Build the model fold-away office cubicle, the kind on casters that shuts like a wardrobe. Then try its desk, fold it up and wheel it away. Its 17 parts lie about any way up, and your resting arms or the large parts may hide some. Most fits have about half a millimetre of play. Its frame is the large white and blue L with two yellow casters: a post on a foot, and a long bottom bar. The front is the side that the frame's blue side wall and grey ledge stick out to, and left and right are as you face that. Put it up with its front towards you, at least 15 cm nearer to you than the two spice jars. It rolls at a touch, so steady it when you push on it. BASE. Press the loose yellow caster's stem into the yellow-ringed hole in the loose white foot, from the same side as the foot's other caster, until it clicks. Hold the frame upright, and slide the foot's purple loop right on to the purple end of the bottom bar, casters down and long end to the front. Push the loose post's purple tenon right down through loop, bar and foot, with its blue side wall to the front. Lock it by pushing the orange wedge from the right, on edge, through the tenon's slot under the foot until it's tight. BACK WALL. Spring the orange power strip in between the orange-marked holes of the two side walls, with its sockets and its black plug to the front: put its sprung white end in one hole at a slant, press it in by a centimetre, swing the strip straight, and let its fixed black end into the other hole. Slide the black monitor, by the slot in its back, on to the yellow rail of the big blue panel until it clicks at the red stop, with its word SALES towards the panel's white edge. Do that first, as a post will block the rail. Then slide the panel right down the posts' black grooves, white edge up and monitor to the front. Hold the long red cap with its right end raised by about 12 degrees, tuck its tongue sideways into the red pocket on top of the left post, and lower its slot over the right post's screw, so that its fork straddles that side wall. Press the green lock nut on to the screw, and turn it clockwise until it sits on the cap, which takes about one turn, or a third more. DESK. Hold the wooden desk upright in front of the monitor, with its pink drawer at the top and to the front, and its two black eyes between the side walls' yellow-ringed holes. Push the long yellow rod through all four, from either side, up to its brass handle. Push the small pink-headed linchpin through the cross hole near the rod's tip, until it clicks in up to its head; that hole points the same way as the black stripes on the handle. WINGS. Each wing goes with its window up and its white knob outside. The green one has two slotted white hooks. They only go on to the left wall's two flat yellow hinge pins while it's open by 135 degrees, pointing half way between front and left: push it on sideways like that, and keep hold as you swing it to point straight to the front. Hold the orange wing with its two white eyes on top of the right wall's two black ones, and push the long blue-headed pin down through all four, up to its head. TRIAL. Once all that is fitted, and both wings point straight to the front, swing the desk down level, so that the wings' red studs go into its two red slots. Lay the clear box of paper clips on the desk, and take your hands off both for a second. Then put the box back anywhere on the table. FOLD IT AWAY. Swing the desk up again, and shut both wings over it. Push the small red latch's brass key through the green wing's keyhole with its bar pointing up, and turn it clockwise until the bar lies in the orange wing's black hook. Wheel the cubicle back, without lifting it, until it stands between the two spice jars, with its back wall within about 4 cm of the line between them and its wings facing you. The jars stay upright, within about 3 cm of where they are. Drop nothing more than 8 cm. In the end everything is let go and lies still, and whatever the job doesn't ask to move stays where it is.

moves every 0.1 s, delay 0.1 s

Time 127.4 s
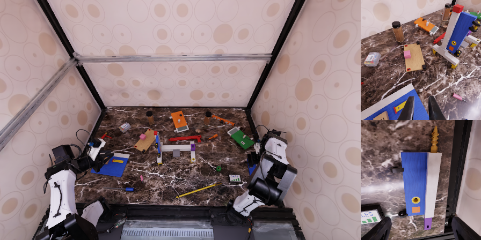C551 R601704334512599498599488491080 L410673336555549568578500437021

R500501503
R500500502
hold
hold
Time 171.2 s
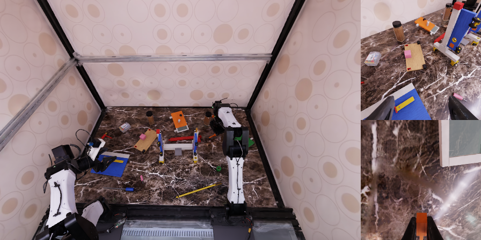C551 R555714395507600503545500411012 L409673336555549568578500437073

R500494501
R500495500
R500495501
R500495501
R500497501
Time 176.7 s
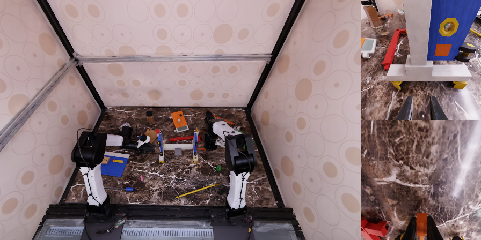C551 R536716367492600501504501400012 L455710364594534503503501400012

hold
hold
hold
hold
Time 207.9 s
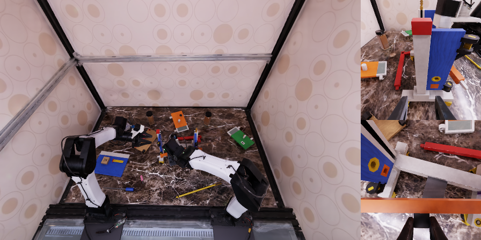C551 R489696346481584551595503531020 L454685364596526503503501400038

R501512498496497496490
R501512498496497497490
R502510497496498497490
R502506498497499498490
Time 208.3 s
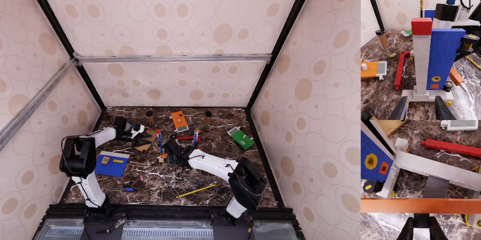C551 R489698346482586548595502532020 L454685364596526503503501400038

R501503498
hold
hold
hold
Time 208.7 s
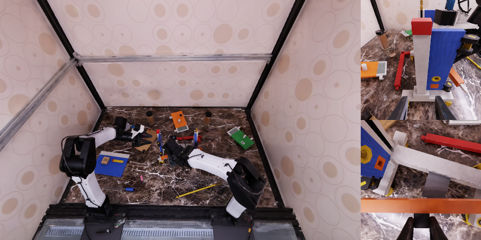C551 R489699345483587547594501533020 L454685364596526503503501400038

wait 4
L509502501
L516504501
L518504501
L517501504
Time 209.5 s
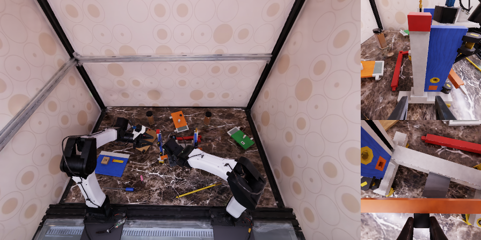C551 R489699345483587547594501533020 L457688363597526501501497400038

L513499508503499501500
L511499508503499501500
L510499507503498501500
L510502506503498501500
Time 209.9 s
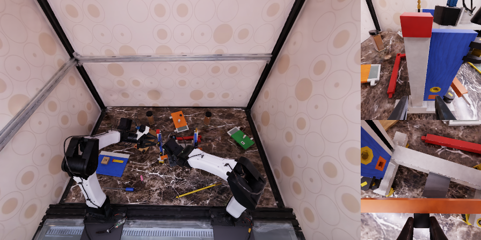C551 R489699345483587547594501533020 L461688363597524500501498400038

L509502505502498502500
L510500506503498502500
L508500507503498502500
L505500506503498502500
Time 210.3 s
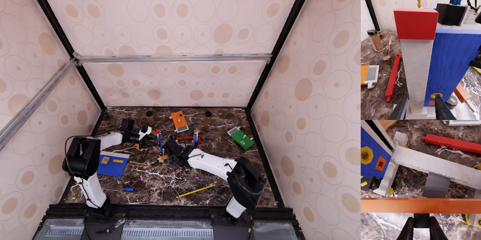C551 R489699345483587547594501533020 L464689363597525500501497400038

L503499506504498502500
L501500505503499502500
L501500505503499501500
L501500504503499501500
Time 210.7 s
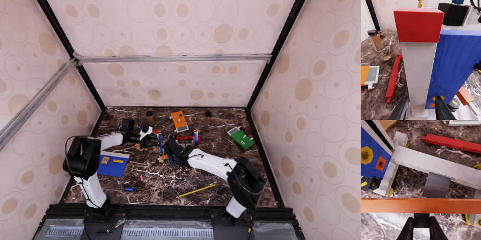C551 R489699345483587547594501533020 L464689364597525501502498400038

L501500504503499501500
L501500504
L501500503
hold
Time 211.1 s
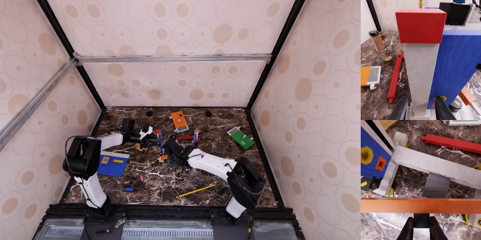C551 R489699345483587547594501533020 L464689364597525502502500400038

hold
L500499500500500500462
L500499500500500500462
L500499500500500500482
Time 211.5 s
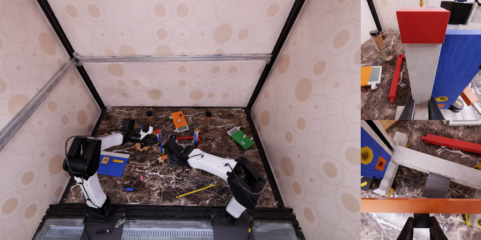C551 R489699345483587547594501533020 L464689365597526502502500400020

L500499500500500500481
L500499500500500500481
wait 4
R500500493500501500490
R500499485500503500490
R504499480500509500490
R508498475499515499490
R515497479499521498490
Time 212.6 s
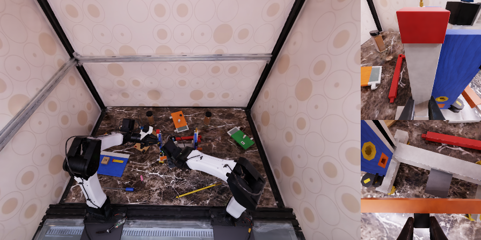C551 R488699341485587547596501528020 L464689365597526502502500400020

R520496484500525497490
R521494493501528497490
R520494497501529497490
R519498505500526496490
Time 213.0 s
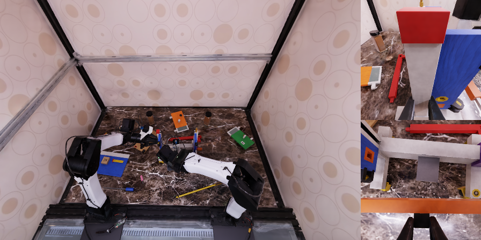C551 R491697339497587549600501504020 L464689365597526502502500400020

R518502509500523495490
R515503513500517495490
R514502514500513496490
R513500516501511497490
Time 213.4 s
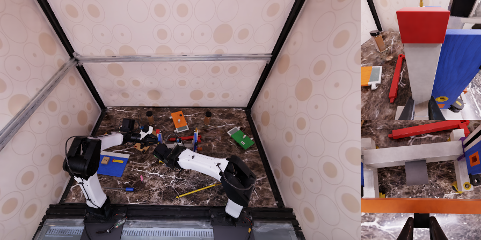C551 R492697340507588547599497490020 L464689365597526503503501400020

R512499516502510498490
R511499518504509499490 L500500498
R511499519504509499490 L500501497
R510498521505509499490 L500501496
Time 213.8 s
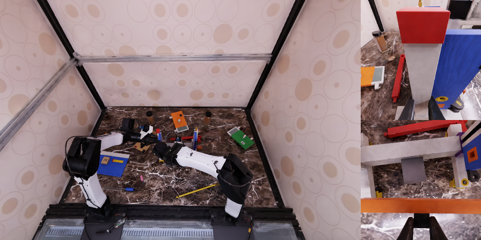C551 R493698342510589545599495487020 L464688366596526504503502400020

R507497521505507500490 L500501497
R503498513503503499490
R503500508
R504501505
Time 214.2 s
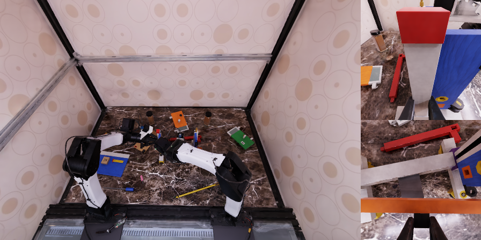C551 R494697347511587547598498481020 L464688365596526503503500400020

R505502502
R505501501
R505501501
R505501501
